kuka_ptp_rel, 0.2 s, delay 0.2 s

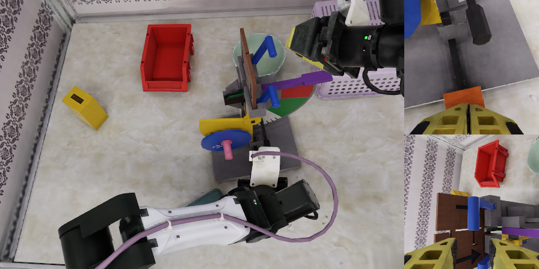R joints 22 95 102 -46 -33 44, 376 -52 345, 40 75 -52, 12 -60 -79, 27. L joints -67 105 59 -21 -37 -57, 247 -5 53, 68 -3 -73, -3 -100 2, 0. Camera -2 15 853, 40 14 -91, 6 -99 -13

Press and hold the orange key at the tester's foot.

R: GRIP(28.4)
L: PTP_REL {A1 0.03, A2 0.38, A3 -0.30, A4 -0.14, A5 0.16, A6 -0.16}
